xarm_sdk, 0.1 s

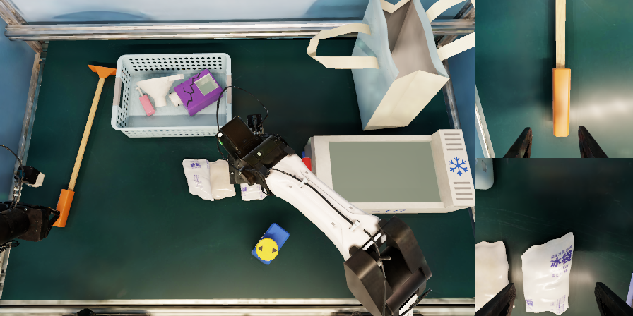R 367 -42 58, 25 -2 -97, 6 -100 4, 81. L 257 451 71, 34 -7 -94, -17 -99 1, 46. Camera 150 -1 853, 29 1 -96, 0 -100 -1
right.set_servo_cartesian([366.8, -42.0, 58.3, 177.6, -14.4, 3.9])
right.set_gripper_position(745)
left.set_servo_cartesian([257.3, 451.4, 71.2, 179.3, -20.1, -9.4])
left.set_gripper_position(428)

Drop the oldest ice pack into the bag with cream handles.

right.set_servo_cartesian([363.1, -37.2, 56.3, 179.2, -13.0, 4.0])
right.set_gripper_position(752)
left.set_gripper_position(431)
